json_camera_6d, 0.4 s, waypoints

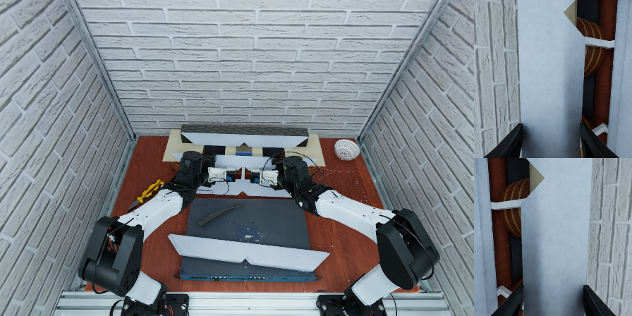R 131 29 888, -30 -37 88, 2 -92 -38, 59. L -87 20 890, 34 -34 88, -3 93 38, 59. Camera 890, 1 -63 -78
{"right": {"position": [0.131, 0.029, 0.888], "rotation": [-0.955, 0.092, -0.283, 0.024, -0.925, -0.380], "gripper": 0.059}, "left": {"position": [-0.087, 0.020, 0.890], "rotation": [0.940, 0.155, -0.304, -0.031, 0.926, 0.376], "gripper": 0.059}}

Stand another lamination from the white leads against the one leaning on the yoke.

{"right": {"position": [0.133, -0.055, 0.911], "rotation": [-0.957, 0.157, -0.243, 0.016, -0.810, -0.586], "gripper": 0.042}, "left": {"position": [-0.084, -0.063, 0.914], "rotation": [0.939, 0.223, -0.261, -0.028, 0.809, 0.587], "gripper": 0.042}}
